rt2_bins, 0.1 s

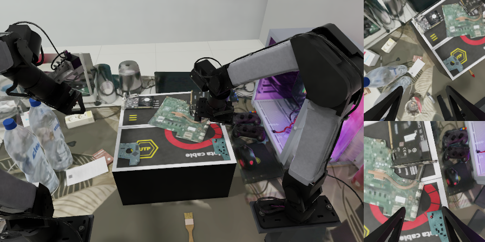R 319 -149 266, 38 -4 -92, -22 -97 -5, 72. L 292 274 386, 38 -26 -89, -57 -82 0, 86. Camera -266 8 820, 73 -7 -68, -9 -100 0

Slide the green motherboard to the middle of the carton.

0 133 128 127 127 129 122 55 128 128 128 128 128 128 16
